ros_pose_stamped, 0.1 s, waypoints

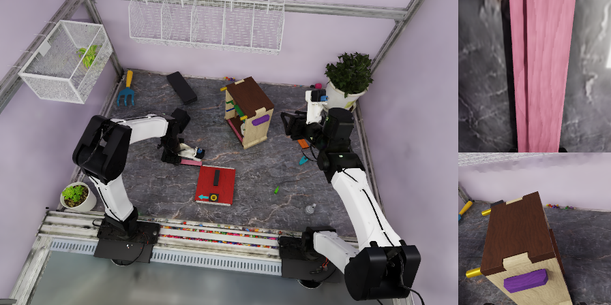R 349 -191 278, 80 51 -31, 43 -85 -29, 50. L 285 201 14, 0 0 -100, -100 2 0, 21. Camera -160 -30 888, 50 3 -87, 10 -100 2
right_pose: {position: {x: 0.3485, y: -0.1905, z: 0.2779}, orientation: {x: -0.804, y: -0.102, z: -0.530, w: 0.249}}
right_gripper: {position: 0.0498}
left_pose: {position: {x: 0.2854, y: 0.2005, z: 0.0143}, orientation: {x: 0.702, y: -0.713, z: -0.001, w: 0.002}}
left_gripper: {position: 0.0209}

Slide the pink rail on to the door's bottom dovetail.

right_pose: {position: {x: 0.3481, y: -0.1907, z: 0.2774}, orientation: {x: -0.804, y: -0.102, z: -0.531, w: 0.249}}
right_gripper: {position: 0.0496}
left_pose: {position: {x: 0.2838, y: 0.1991, z: 0.0123}, orientation: {x: 0.703, y: -0.711, z: 0.002, w: 0.000}}
left_gripper: {position: 0.0177}
